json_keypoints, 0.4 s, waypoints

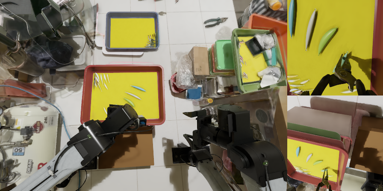R 178 -222 401, 23 42 -88, -97 -1 -26, 92. L 240 47 358, 34 -9 -93, -93 11 -35, 61. Camera 218 -35 912, 17 -4 -98, -5 -100 3
{"right": {"points": [149.7, -272.0, 506.8, 231.5, -221.1, 415.9, 123.6, -222.6, 386.7]}, "left": {"points": [198.6, 58.2, 470.1, 202.2, 51.3, 343.7, 277.3, 42.4, 372.2]}}

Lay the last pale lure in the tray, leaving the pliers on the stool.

{"right": {"points": [149.6, -272.0, 506.7, 231.4, -221.2, 415.8, 123.2, -222.7, 386.6]}, "left": {"points": [198.2, 58.5, 467.1, 202.2, 52.0, 341.0, 275.2, 42.9, 368.2]}}
